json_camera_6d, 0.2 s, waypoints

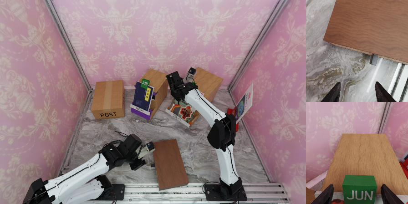R 226 -107 890, 59 -32 75, 77 50 -39, 70. L -54 295 774, 44 38 81, 43 70 -57, 54. Camera 885, 0 -63 -77
{"right": {"position": [0.226, -0.107, 0.890], "rotation": [0.253, -0.804, -0.538, 0.770, 0.504, -0.391], "gripper": 0.070}, "left": {"position": [-0.054, 0.295, 0.774], "rotation": [0.785, -0.601, -0.149, 0.431, 0.703, -0.566], "gripper": 0.054}}

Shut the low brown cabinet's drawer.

{"right": {"position": [0.213, -0.102, 0.864], "rotation": [0.243, -0.803, -0.544, 0.760, 0.506, -0.408], "gripper": 0.071}, "left": {"position": [-0.055, 0.297, 0.775], "rotation": [0.788, -0.599, -0.144, 0.430, 0.702, -0.568], "gripper": 0.055}}
